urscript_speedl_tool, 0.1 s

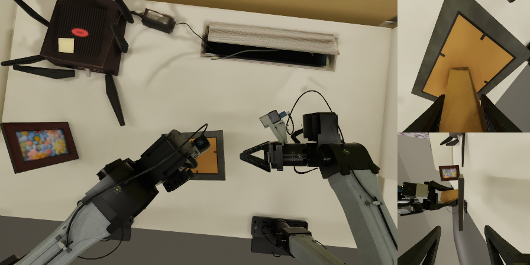R 139 521 -50, -93 36 -3, 36 93 2, 72. L -35 535 -72, 34 94 0, 54 -20 -82, 58. Camera 707, 2 100 2, 100 -2 0

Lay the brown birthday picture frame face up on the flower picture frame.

speedl(in_tool([0.007, 0.005, 0.144, 0.03, -0.05, 0.05]), a=5) # right
rq_move(104) # right
speedl(in_tool([-0.008, -0.007, 0.024, 0.02, -0.09, -0.04]), a=5) # left
rq_move(206) # left
